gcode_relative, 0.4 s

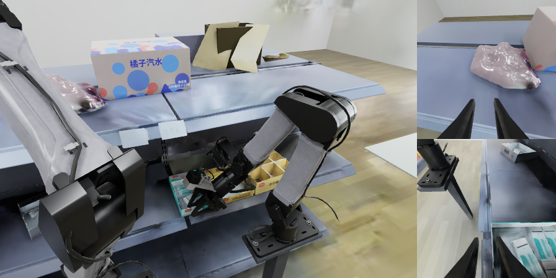R 164 -24 35, 3 82 -58, 100 -2 2, 31. L 229 312 428, 83 15 -53, 13 -99 -6, 33. Camera -312 118 583, 79 -32 -52, -37 -93 0

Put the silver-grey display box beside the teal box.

T1 G91 G1 X-0.5 Y-0.2 Z26.8 A0.0 B-0.1 C-0.1 S32.5
T2 G91 G1 X-40.6 Y26.4 Z-17.4 A1.4 B2.3 C6.9 S32.3
